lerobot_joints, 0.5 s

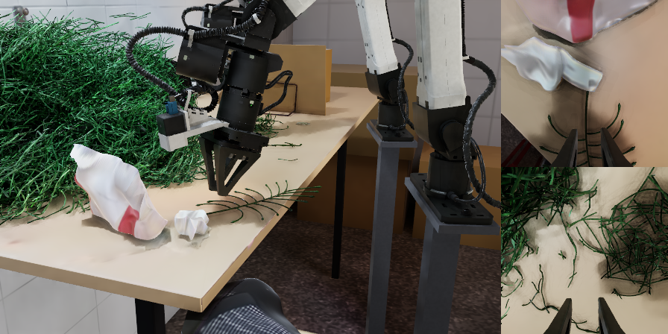R joints 15 106 79 -56 6 48, 360 -152 135, 15 -7 -99, -55 -84 -2, 26. L joints 5 98 59 -35 -9 -29, 344 285 95, 24 17 -95, 58 -82 0, 22. Camera 247 984 337, 7 -95 -29, -100 -7 0
{"right_j1.pos": 15.2, "right_j2.pos": 105.6, "right_j3.pos": 79.1, "right_j4.pos": -56.2, "right_j5.pos": 6.4, "right_j6.pos": 48.3, "right_grip.pos": 27, "left_j1.pos": 4.8, "left_j2.pos": 98.5, "left_j3.pos": 58.7, "left_j4.pos": -35.4, "left_j5.pos": -8.7, "left_j6.pos": -29.2, "left_grip.pos": 24}

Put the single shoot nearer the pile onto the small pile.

{"right_j1.pos": 21.6, "right_j2.pos": 112.9, "right_j3.pos": 80.2, "right_j4.pos": -55.2, "right_j5.pos": 11.3, "right_j6.pos": 76.5, "right_grip.pos": 28, "left_j1.pos": 4.8, "left_j2.pos": 98.5, "left_j3.pos": 58.7, "left_j4.pos": -35.4, "left_j5.pos": -8.7, "left_j6.pos": -29.2, "left_grip.pos": 23}
